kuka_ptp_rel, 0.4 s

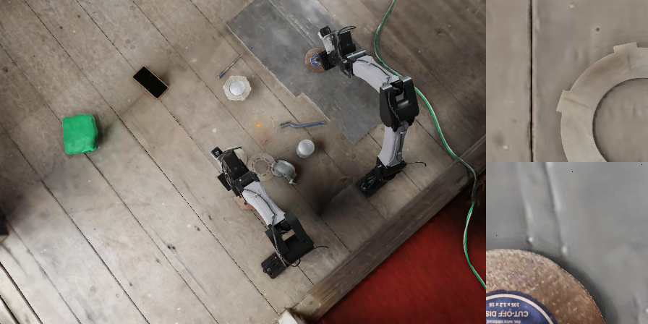R joints -17 119 81 -19 -1 -6, 485 -370 18, 51 -13 -85, -20 -98 3, 44. L joints -6 94 55 -26 -3 -6, 365 208 33, 40 2 -91, 2 -100 -1, 0. Camera 167 309 1461, 13 -11 -98, -63 -78 0

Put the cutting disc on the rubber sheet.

R: PTP_REL {A1 -0.02, A2 0.03, A3 0.04, A4 -0.04, A5 -0.16, A6 -0.15}
R: GRIP(42.6)
L: PTP_REL {A1 0.05, A2 0.07, A3 0.11, A4 -0.21, A5 0.27, A6 0.05}
